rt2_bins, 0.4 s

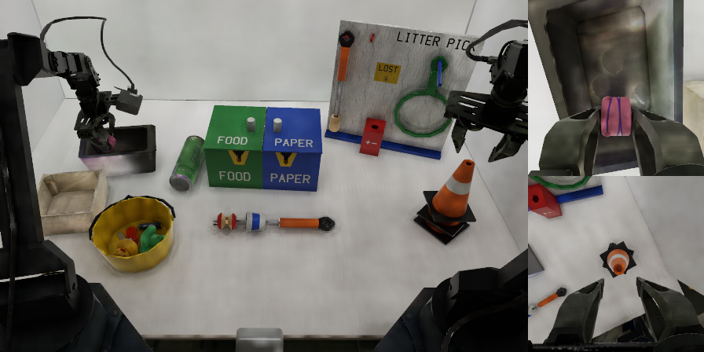R 296 -380 219, 22 -11 -97, -48 -88 -1, 47. L 504 386 63, 1 -1 -100, -100 1 -1, 26. Camera -257 -6 697, 72 1 -70, 1 -100 0

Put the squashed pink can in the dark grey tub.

0 128 128 128 128 128 128 72 128 128 128 128 128 128 113
